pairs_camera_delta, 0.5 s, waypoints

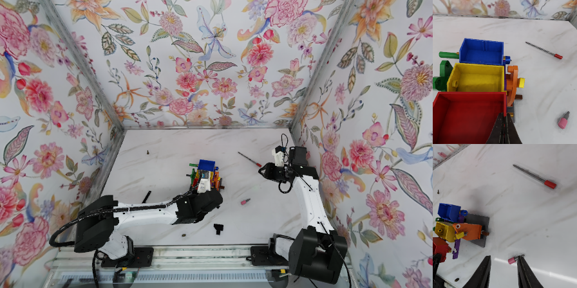R 213 126 819, -44 9 89, 86 31 39, 31. L -30 192 817, 21 -29 94, 98 5 -20, 3. Camera 901, 0 -64 -77

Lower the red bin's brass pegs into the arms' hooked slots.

R: grip=+1 | L: position x=+0 y=+3 z=+4 rotation rx=+0.4 ry=+0.2 rz=+0.5 grip=-3
